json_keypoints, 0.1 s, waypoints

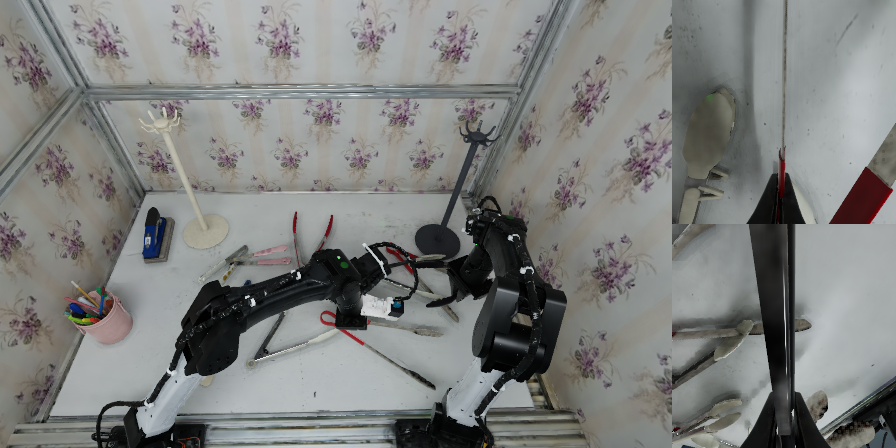R 288 -378 117, -5 10 -99, -90 -43 0, 11. L 239 -129 84, 3 -22 -98, -99 10 -5, 3. Camera -136 -58 891, 65 -2 -76, -2 -100 2
{"right": {"points": [294.3, -389.9, 236.6, 301.9, -371.2, 117.3, 274.3, -384.3, 117.4]}, "left": {"points": [235.4, -103.6, 201.5, 227.1, -128.2, 83.7, 250.2, -130.7, 84.9]}}

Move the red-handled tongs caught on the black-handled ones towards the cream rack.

{"right": {"points": [294.6, -389.9, 236.2, 297.1, -373.4, 117.0, 279.0, -382.0, 117.1]}, "left": {"points": [226.7, -73.6, 242.9, 221.2, -98.7, 125.3, 241.1, -98.9, 126.1]}}
